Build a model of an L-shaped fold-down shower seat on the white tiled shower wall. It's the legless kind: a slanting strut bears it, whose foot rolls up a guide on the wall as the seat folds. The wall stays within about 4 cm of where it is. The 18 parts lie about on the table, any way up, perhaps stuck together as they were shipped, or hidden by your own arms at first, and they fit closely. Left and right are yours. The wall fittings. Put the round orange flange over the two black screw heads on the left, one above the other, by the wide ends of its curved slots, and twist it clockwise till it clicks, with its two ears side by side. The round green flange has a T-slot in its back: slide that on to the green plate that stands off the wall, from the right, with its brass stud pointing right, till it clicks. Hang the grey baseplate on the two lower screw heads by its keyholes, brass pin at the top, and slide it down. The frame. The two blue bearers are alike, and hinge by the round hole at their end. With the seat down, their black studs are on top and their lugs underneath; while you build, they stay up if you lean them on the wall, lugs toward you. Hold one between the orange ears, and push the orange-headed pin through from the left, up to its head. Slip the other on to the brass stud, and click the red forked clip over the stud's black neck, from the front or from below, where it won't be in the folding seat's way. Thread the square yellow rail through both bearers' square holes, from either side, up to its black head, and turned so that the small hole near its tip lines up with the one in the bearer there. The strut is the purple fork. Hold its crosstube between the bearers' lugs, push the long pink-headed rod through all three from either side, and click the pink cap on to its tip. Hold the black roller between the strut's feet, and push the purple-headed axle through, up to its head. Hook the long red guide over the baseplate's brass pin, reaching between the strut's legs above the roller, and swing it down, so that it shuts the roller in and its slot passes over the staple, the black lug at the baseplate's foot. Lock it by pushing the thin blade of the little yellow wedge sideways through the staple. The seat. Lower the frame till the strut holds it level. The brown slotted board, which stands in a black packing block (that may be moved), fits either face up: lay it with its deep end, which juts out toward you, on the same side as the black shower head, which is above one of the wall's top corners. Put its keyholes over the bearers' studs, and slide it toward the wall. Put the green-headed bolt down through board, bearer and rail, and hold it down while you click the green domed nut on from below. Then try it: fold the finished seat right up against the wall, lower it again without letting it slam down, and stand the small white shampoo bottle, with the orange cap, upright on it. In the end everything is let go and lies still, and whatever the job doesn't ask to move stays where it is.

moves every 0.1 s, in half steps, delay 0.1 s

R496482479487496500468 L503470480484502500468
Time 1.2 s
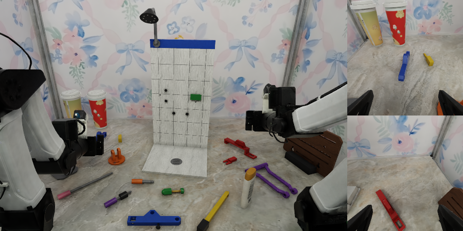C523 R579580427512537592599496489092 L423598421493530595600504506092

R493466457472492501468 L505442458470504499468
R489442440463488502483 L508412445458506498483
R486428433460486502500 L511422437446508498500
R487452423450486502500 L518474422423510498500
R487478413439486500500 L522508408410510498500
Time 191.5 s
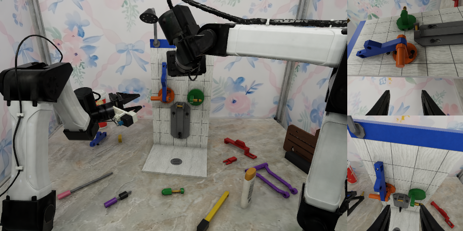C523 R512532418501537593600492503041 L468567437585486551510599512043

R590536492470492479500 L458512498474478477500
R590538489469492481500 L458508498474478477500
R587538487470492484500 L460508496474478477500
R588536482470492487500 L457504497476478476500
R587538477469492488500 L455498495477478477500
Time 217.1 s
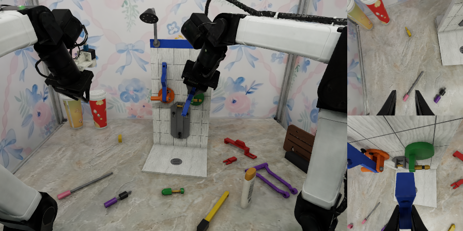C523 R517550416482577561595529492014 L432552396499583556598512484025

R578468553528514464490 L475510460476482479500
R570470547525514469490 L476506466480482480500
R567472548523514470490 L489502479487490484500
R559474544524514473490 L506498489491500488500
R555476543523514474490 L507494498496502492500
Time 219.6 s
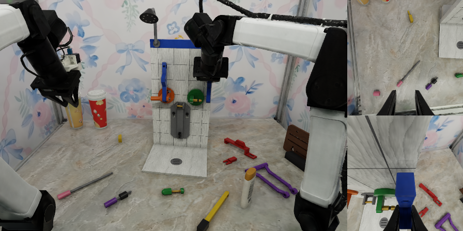C523 R530545430512563577599499485014 L428553390504589546600500491025

hold
hold
hold
hold
hold
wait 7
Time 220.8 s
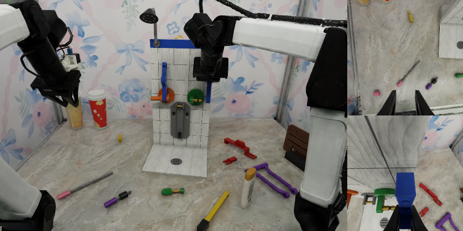C523 R530545430512563576599499485014 L428553390504589546600500491025

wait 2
R494500501
R487500500
R482502501
R483502502
R489498504
R496490505
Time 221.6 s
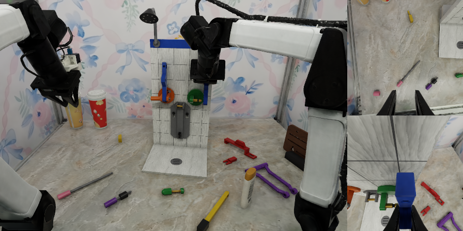C523 R528547429511564576599499486014 L428553390504589546600500491025

R502484504
R502484504
R502488504
R502488504
R502490504
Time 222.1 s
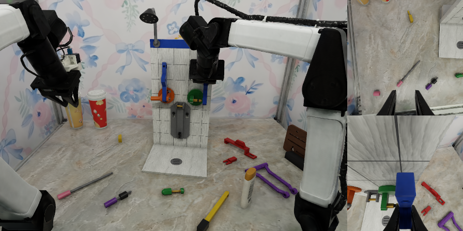C523 R527546429511564576599500486014 L428553390504589546600500491025

R503494502
hold
hold
hold
hold
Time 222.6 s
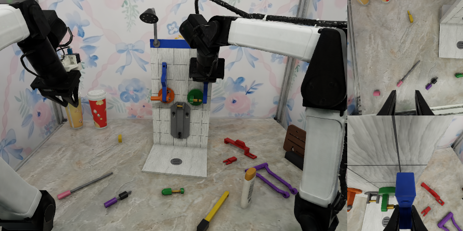C523 R528545430512564576599499485014 L428553390504589546600500491025

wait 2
R496500502
R493500502
R490500503
R490502500
R486502499
R486502499
R486500499
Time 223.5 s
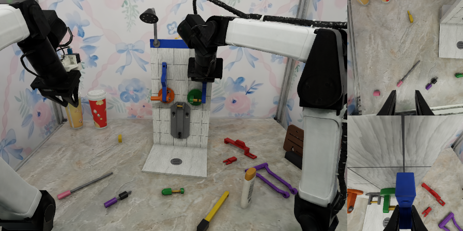C523 R526545430513563576599498484014 L428553390504589546600500491025

R488500499
R490500497
R491500495
R491500495
R491500495
R492500497
R492500497
R492500497
R492500497
R492500497
R492500497
R492500497
R492500497
R494500498
R490500500
R488502503
R483500505
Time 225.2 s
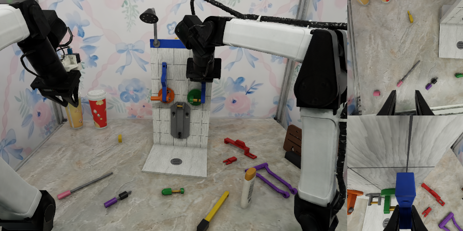C523 R526546431514563576599498484014 L428553390504589546600500491025

R478500506
R481500505
R485500503
R489498501499498504490
R494498501
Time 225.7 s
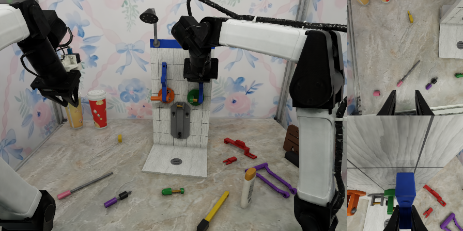C523 R524546431514563577599497484014 L428553390504589546600500491025

R494498501
R497498500
hold
hold
hold
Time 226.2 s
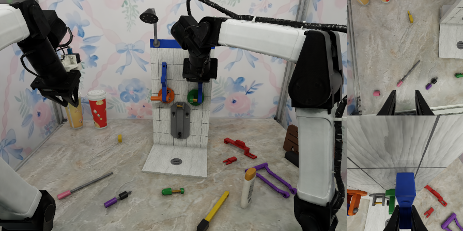C523 R523546431514563577599498484014 L428553390504589546600500491025

R492498501
R486498502
R472498503501498506490
R468498502502496507490
R472496501502498507490
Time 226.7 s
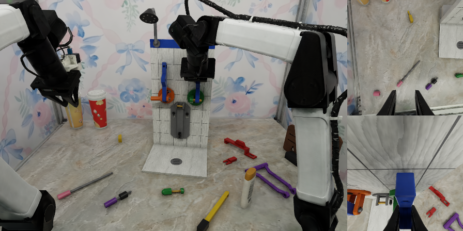C523 R520546432511564576599500485014 L428553390504589546600500491025

R474496500502498507490
R474494500503496510490
R474494500503496510490
R474494500504496511490
R474494500504496511490
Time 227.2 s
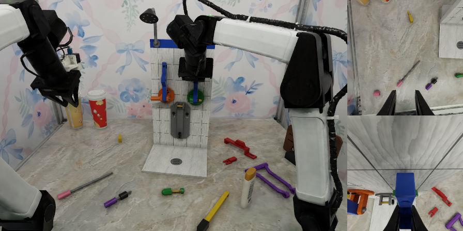C523 R519546432511564576599500485014 L428553390504589546600500491025

R480496500504498508490
R487496497503498505490
R493498499503500502490
R498500499501500498490
R501500498
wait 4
R504500501498500499490
R506500505494500501490
R506500505494500501528
R505500504494500501528
R509500505497502498521
R521510509496506492500
R527514511496508489500
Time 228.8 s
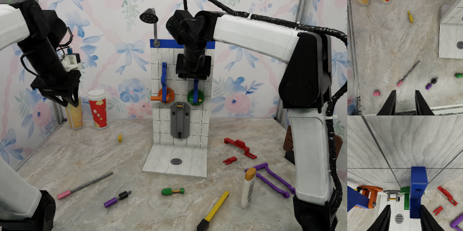C523 R516544431504566575599505490041 L428553390504589546600500491025

R529516512499508489500
R527516514499508489500
R523514510500508490500
R520514510499506492500
R515512507499504492500
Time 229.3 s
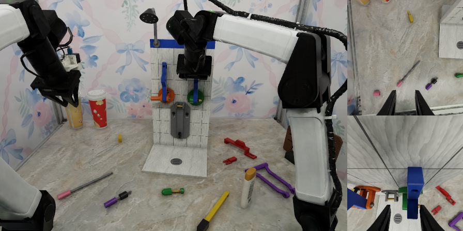C523 R518545432508566575599503488041 L428553390504589546600500491025

R510508503499502494500
R504504501
R501502498
hold
hold
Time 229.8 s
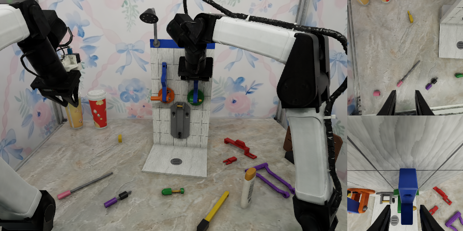C523 R519546432510566574599500486041 L428553390504589546600500491025

hold
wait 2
R493482479
R489466459
R491462450498496499505
R489460446497492498505
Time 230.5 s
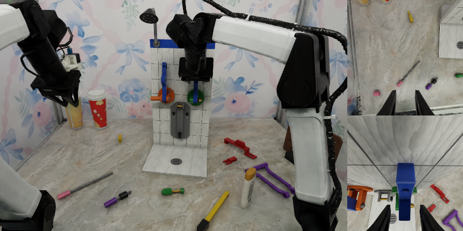C523 R519545429511567573599498487043 L428553390504589546600500491025

R498490458490484490500
R509514466484478482500
R509530469480470477500
R506540467476464476500
R504540465476460479500
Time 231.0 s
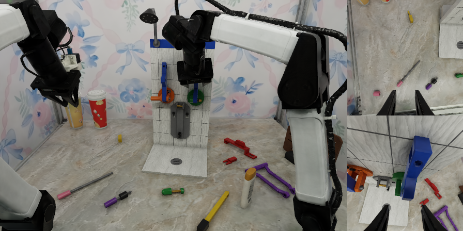C523 R519550424512573567599483501046 L428553390504589546600500491025

R504536462476458481500
R506534464478456483500
R502532466478456486500
R499532466477454487500
R499534466477454487500
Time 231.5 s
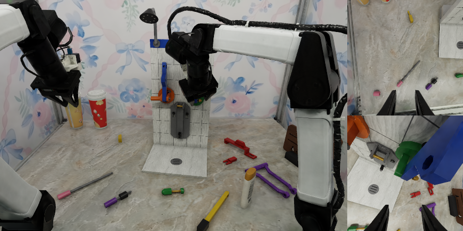C523 R521562417511582556591469528046 L428553390504589546600500491025

R501536463477454490500
R501536460477454490500
R502536458478454493500
R502534458478452493500
R503536457477452494500
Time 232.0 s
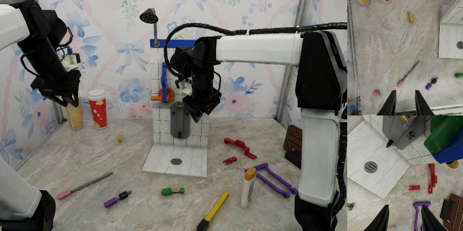C523 R524573410509589544575465556046 L428553390504589546600500491025

R502534458477452494500
R504534460477450497500
R504534460477450497500
R508532461478450498500
R507530462477448500500
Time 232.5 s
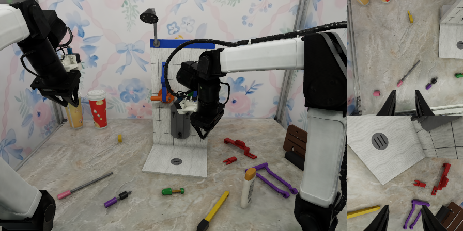C523 R528584404507595531553470579046 L428553390504589546600500491025

R507528465477448500500
R509528469477448500500
R509526472479446501500
R513526474478446503500
R513522480479446504500
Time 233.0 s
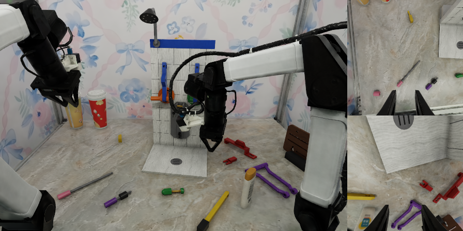C523 R533592399506598519526480595046 L428553390504589546600500491025

R513520487479444504500
R517518498481444505500
R518520506479442504500
R527524524479442504500
R532526538479440501500
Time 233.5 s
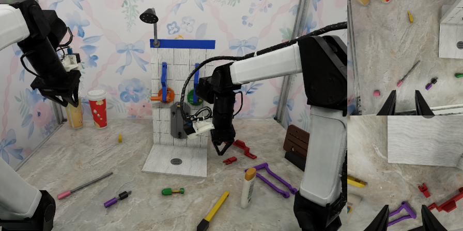C523 R540597402504599511496490599046 L428553390504589546600500491025

R536516551483440505500
R534504560488442506500
R524498544489450507500
R524502537489454507500
R525504527487458507500
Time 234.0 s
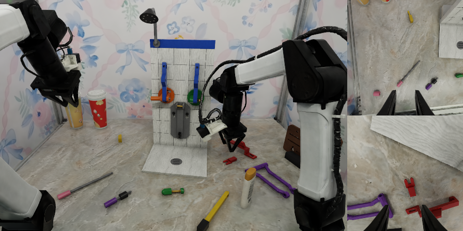C523 R550600415504600507468495595046 L428553390504589546600500491025

R527506524487462507500
R522504520487468507500
R508510506489474507500
R497514498489480507500
R492516494491486508500
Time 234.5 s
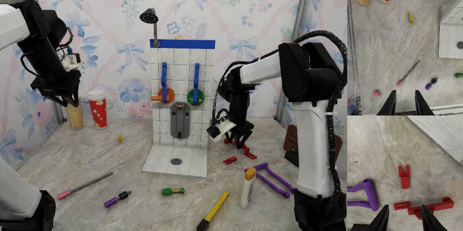C523 R556603421504600504453498588046 L428553390504589546600500491025

R494520495491490508500
R495522493491492508500
R496522492491494508500
R493524489490494510500
R493524489488496509500
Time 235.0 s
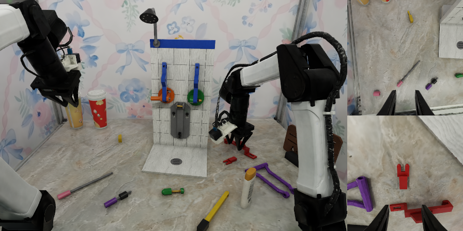C523 R557605422503600505449498586046 L428553390504589546600500491025

R493520487488498509500
R490514484489498507500
R490508484491498508500
R488506483491498508500
R489506481491500508500
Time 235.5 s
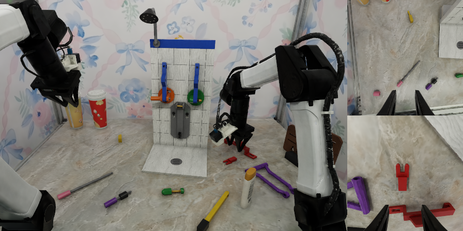C523 R557607423503600504448498585046 L428553390504589546600500491025

R489506481491500508500
R491506483491500505500
R494502488492500504500
R497502490493500502500
R499502494
